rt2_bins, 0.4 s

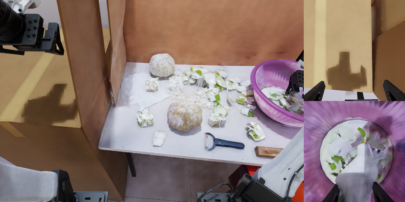R 350 -513 99, 23 -5 -97, -25 -97 -1, 54. L 279 272 323, 48 0 -88, 0 -100 -1, 95. Camera -83 -1 568, 64 1 -76, 1 -100 0

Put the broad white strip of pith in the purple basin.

0 124 115 108 129 128 128 50 128 128 128 128 128 128 0
